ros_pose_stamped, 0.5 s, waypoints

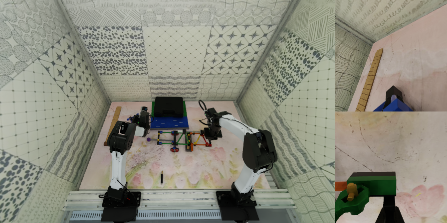R 326 -222 80, 2 -1 -100, -5 -100 0, 10. L 536 309 61, 77 56 -32, 23 -70 -68, 7. Camera -99 53 877, 64 0 -77, -1 -100 -1
right_pose: {position: {x: 0.3265, y: -0.2224, z: 0.0799}, orientation: {x: 1.000, y: -0.025, z: 0.012, w: 0.003}}
right_gripper: {position: 0.0097}
left_pose: {position: {x: 0.5364, y: 0.3089, z: 0.0610}, orientation: {x: -0.808, y: 0.068, z: -0.441, w: 0.384}}
left_gripper: {position: 0.0075}

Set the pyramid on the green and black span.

right_pose: {position: {x: 0.3267, y: -0.2224, z: 0.0800}, orientation: {x: 1.000, y: -0.025, z: 0.012, w: 0.003}}
right_gripper: {position: 0.0000}
left_pose: {position: {x: 0.5546, y: 0.3472, z: 0.0644}, orientation: {x: -0.810, y: 0.070, z: -0.439, w: 0.384}}
left_gripper: {position: 0.0000}
